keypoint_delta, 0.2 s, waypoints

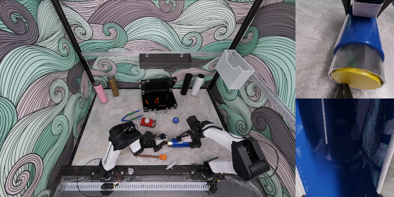R 300 843 312, 1 100 1, -2 -1 100, 65. L 121 861 315, 90 41 18, 21 -3 -98, 2. Camera 876, 0 76 65, 100 1 0

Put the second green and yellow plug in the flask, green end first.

R496501500496499512496500483 L519482500505489498508488489
